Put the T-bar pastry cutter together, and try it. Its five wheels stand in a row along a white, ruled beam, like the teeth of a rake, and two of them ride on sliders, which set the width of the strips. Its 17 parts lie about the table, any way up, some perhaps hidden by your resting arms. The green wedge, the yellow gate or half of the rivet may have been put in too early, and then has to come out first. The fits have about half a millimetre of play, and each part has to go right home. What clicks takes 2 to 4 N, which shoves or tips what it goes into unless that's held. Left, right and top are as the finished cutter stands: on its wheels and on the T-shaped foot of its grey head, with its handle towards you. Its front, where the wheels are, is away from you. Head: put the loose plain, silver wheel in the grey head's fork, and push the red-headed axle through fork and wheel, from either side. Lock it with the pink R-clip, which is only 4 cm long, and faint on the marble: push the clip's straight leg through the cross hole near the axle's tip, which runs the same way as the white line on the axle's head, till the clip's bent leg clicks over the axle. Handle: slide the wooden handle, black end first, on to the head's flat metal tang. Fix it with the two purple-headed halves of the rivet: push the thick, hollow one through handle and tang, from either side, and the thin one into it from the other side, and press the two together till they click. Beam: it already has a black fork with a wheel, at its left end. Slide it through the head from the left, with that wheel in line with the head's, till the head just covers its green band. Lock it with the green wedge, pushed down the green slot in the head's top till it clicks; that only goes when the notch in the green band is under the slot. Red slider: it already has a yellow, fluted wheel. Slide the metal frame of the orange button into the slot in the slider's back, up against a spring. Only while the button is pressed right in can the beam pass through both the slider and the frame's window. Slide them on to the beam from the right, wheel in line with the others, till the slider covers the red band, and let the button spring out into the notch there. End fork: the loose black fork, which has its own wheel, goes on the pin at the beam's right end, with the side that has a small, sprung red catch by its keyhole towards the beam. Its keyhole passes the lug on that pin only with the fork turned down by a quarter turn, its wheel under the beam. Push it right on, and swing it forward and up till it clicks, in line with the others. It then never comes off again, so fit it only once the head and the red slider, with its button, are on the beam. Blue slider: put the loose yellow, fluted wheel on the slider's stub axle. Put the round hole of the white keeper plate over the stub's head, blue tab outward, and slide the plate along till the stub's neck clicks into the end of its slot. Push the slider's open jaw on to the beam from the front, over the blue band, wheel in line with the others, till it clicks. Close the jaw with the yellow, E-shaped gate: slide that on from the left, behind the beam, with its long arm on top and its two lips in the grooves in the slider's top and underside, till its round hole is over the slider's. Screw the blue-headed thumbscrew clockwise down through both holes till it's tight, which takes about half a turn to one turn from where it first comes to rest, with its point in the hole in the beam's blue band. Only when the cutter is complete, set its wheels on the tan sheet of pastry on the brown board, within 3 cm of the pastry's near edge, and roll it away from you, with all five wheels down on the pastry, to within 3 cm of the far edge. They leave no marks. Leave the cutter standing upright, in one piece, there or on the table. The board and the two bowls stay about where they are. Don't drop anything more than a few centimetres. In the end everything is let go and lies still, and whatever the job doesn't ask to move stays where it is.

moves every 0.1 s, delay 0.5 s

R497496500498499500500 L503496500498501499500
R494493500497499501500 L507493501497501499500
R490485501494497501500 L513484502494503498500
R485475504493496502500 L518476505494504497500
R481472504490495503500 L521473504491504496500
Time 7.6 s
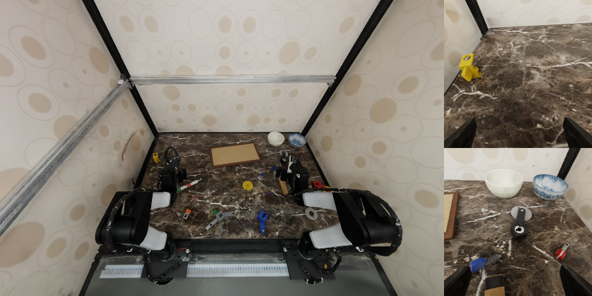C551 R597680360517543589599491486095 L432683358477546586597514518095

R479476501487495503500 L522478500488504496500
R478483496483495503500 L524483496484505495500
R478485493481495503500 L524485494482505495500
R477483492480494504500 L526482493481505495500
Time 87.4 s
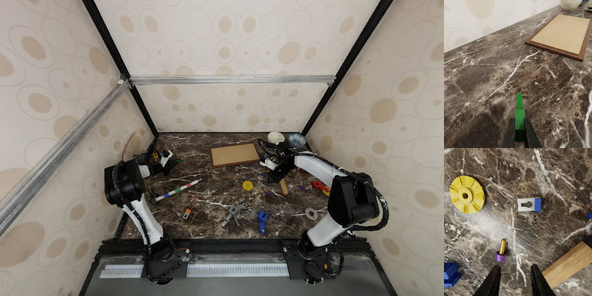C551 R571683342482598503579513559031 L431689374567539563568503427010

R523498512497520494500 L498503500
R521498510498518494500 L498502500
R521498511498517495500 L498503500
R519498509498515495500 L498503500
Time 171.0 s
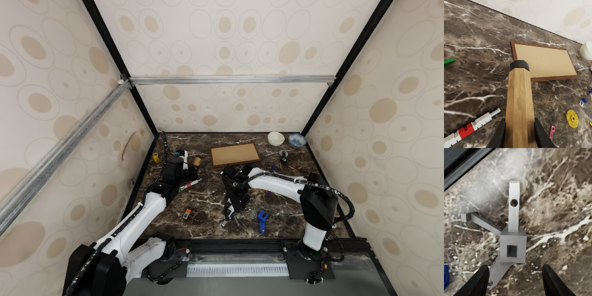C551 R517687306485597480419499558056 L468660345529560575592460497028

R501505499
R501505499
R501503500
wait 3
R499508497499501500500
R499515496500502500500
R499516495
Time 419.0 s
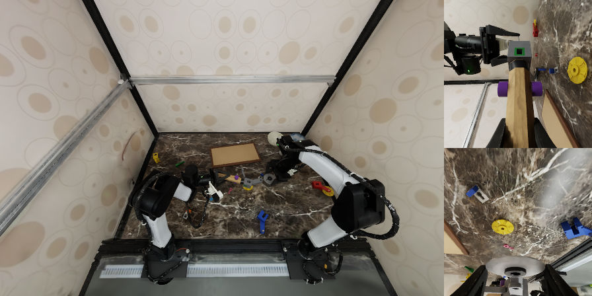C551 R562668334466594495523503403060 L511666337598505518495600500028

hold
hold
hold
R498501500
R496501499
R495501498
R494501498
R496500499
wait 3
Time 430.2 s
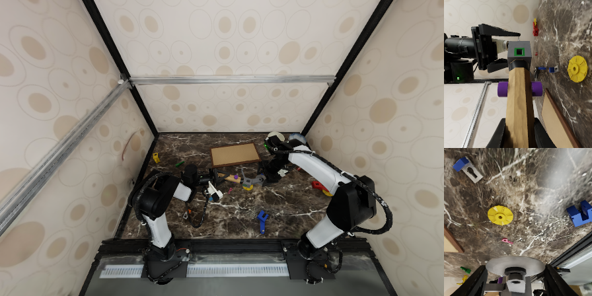C551 R551668332469595493522500403060 L510666337598505519495600499028

R492497500503499503500
R492497499503499503500
R492497500503499503500
R492497500503499503500
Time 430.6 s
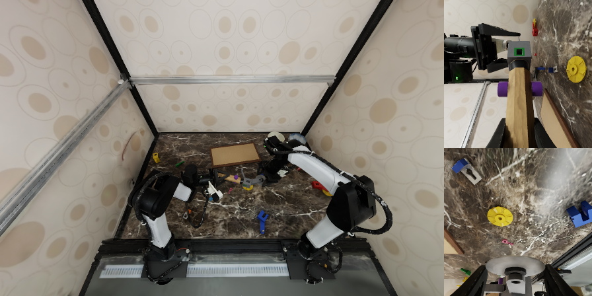C551 R551668332469595493522500402060 L510666337598506519495600498028

R492497500503499503500
R492497500503499503500
R492497500503499503500
R492496500503499503500
R492498499501499502500
R492499498499500502500
R492499498
R492499498
R492499498
R492499498
R492499498
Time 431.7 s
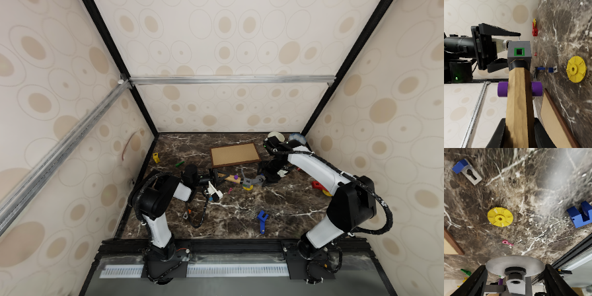C551 R551668332470595493521500402060 L510666337598506519495600499028

R492499498500499503500
R493499499500499503500
R493499499500499503500
R494499499500499503500
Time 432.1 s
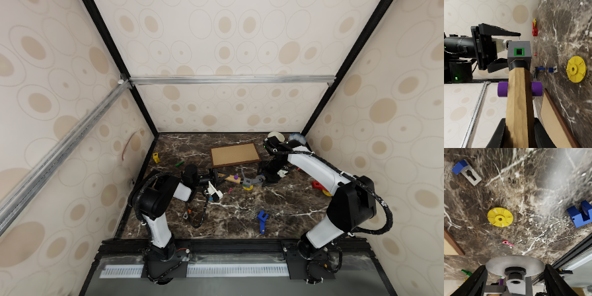C551 R551668332470595493520500402060 L510666337598506519495600499028

R494499499500499503500
R494499499500499503500
R494499499500499503500
R494499499500499503500
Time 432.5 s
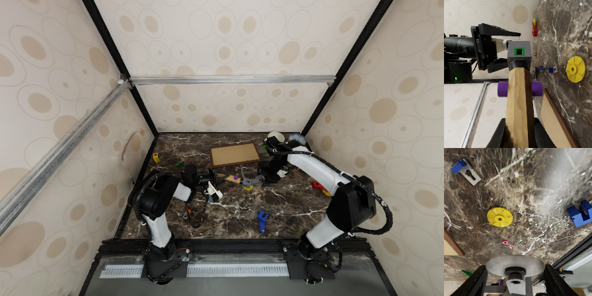C551 R550668332470595493520499402060 L510666337598506519495600499028

R494499499500499503500
R494499499500499503500
R494499499500499503500
R494499499500498503500
R493499499499499503500
R492499498499500502500
R492499498
R492500498
R492499499499499503500
R492499499499499503500
R492499499499499503500
R492499499499499503500
R492499499499499503500
R492499499499499503500
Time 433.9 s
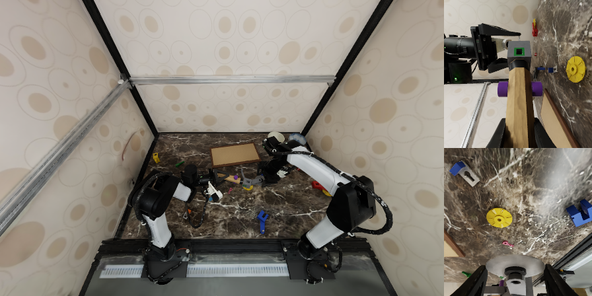C551 R550669332471595493519499402060 L510666337598505519495600499028

R492499499499499503500
R492499499499498503500
R492499499500498503500
R492499499500498503500
R492499499499498503500
R492499499499499503500
R491499498499500502500
R491499498
R491499498
R491499499499499503500
R491499499499499503500
R491499499499499503500
R491499499499499503500
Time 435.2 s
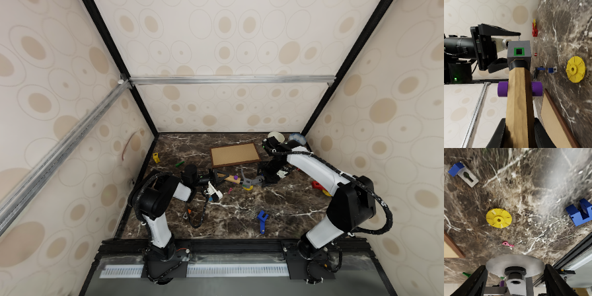C551 R550669331472596493517498402060 L510666337598505519495600499028

R491499499499498504500
R491499499499498504500
R491499499499498504500
R491499499499498504500
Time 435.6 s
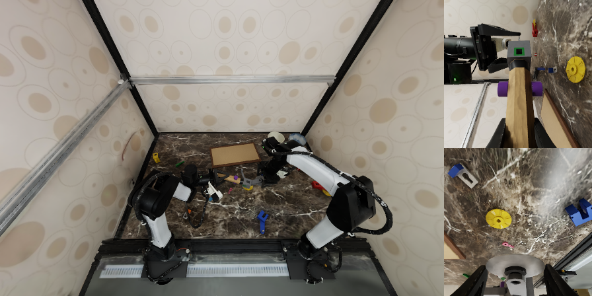C551 R550669331472596493517498401060 L510666337598505518495600499028

R491499499499498504500
R491499499499498504500
R491499499499498504500
R491499498499499503500
R490499498499500501500
R490499498
R490499498
R490499499498499504500
R490499499498499504500 L500499501
R490499499499499504500 L500499502
R490499499499499504500 L500499501
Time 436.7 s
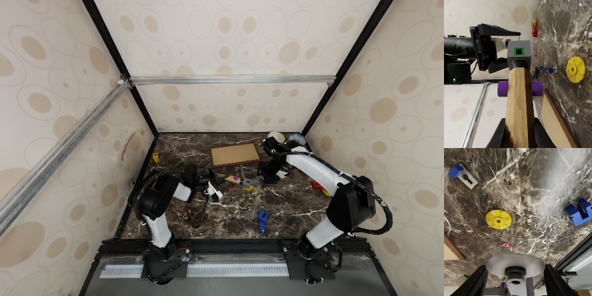C551 R550669331474596494516498401060 L510666337598505518495600499028

R490500499499499504500
R490500499499499504500
R490500499499498504500
R490500499499498504500
R490500499499498504500
R490500499499498504500
R490500499499498504500
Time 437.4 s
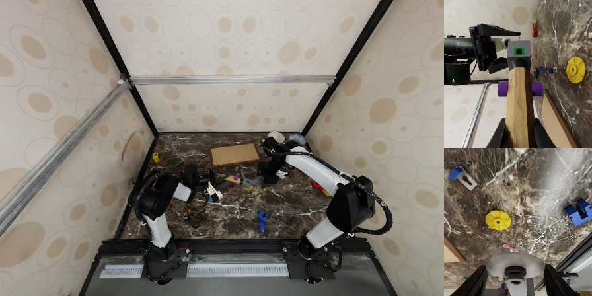C551 R550669331475597494515497401060 L510666337598505518495600499028

R490500499499499502500
R489499498499500501500
R489499498
R489499499 L500499502
R489500499499499503500 L500499502
R489500500499499504500 L500499502
R489500500499499504500 L500499502
R489499500499499504500 L500499502
R489499500499499504500 L500499502
R489500500499498504500 L500499502
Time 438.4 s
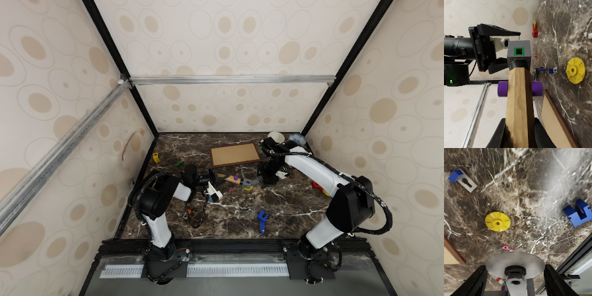C551 R550668331478597494514497401060 L510666336598505518495600499028

R490499500499498504500 L500499502
R489499500499498504500 L500499502
R489499500499498504500 L500499502
R490500500499498504500 L500499502
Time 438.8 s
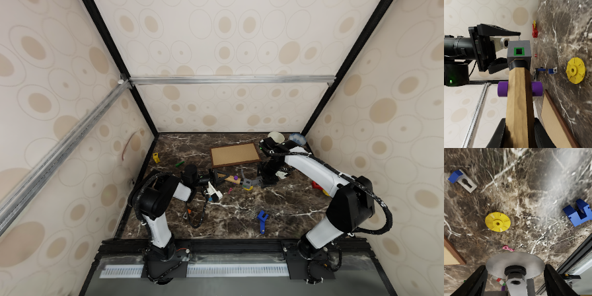C551 R550668330478597494513497401060 L510666336598505518495600499028

R490500500499498505500 L500499502
R489500499499499502500 L500499502
R489499498498500500500 L500499502
R489499498 L500499502
R489499499 L500499502
R489500499499499504500 L500500502
R489500499499499504500 L500500502
R489500499499499504500 L500500503
R489500500499499504500 L500500503
R489500500499498504500 L500500503
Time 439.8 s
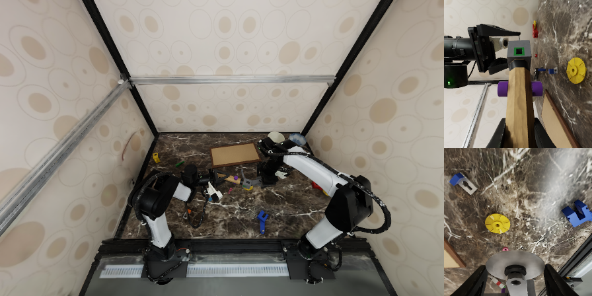C551 R550668330482598494512497401060 L510666336598505518495600500028

R490500500499498505500 L500500503
R490500500499498505500 L500500503
R490500500499498504500 L500500503
R490500500499498504500 L500500503
